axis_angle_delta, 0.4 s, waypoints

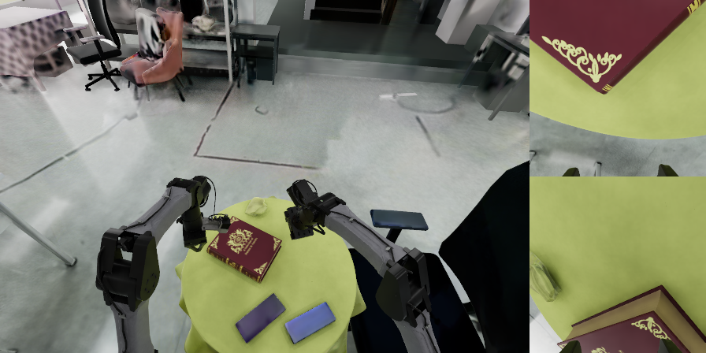R 446 -10 112, 32 25 -91, -87 -31 -39, 49. L 367 304 104, -8 2 -100, -94 -34 7, 51. Camera -46 67 850, 71 3 -71, 7 -100 2

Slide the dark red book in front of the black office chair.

right position: -1.2 1.7 -8.9; rotation: -0.53 0.85 -0.06 7.6; gripper: 4.9
left position: 1.2 -1.5 -7.5; rotation: -0.10 -0.99 0.10 3.6; gripper: 5.0
